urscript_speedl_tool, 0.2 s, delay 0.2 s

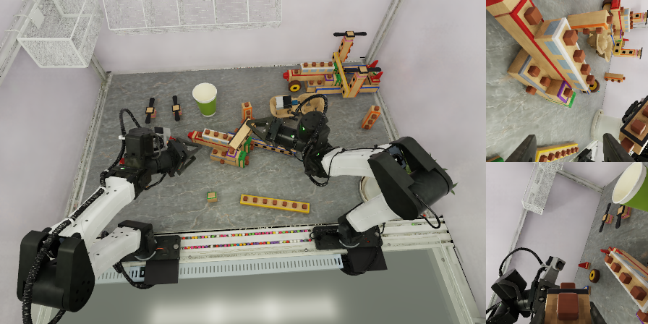R 13 640 463, -91 4 42, 19 93 32, 31. L -162 705 409, 67 51 54, 46 -86 23, 53. Camera 844, -2 88 47, 100 2 0

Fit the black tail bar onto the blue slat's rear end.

speedl(in_tool([0.006, -0.004, 0.006, 0.01, 0.01, -0.02]), a=5) # right
rq_move(255) # right
speedl(in_tool([-0.017, 0.067, 0.018, -0.56, -0.20, 0.15]), a=5) # left
rq_move(105) # left
